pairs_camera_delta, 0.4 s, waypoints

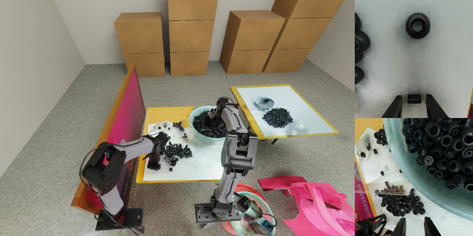R 153 72 862, -45 43 79, 85 46 24, 24. L -117 281 842, 3 69 73, -12 72 -68, 31. Camera 831, 0 -68 -74

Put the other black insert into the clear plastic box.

R: position x=-43 y=+176 z=-47 rotation rx=-8.0 ry=+9.4 rz=-31.4 grip=+1 | L: position x=+1 y=+2 z=+4 rotation rx=+0.4 ry=-0.2 rz=-0.6 grip=+1
